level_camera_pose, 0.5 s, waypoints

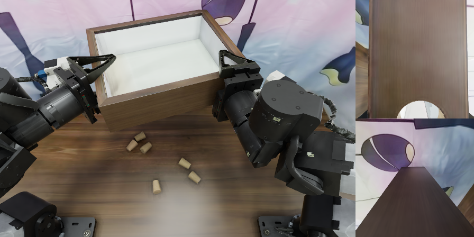R 90 283 334, -24 1 97, 1 100 -1, 72. L -122 283 319, 69 -1 73, 0 -100 -2, 73. Camera 559, 1 80 60, 100 -1 0
R523571333476501597501600499072 L469571330569499573500400498073

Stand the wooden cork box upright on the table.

R524579333477505597507600497093 L468563328569495572498400495031
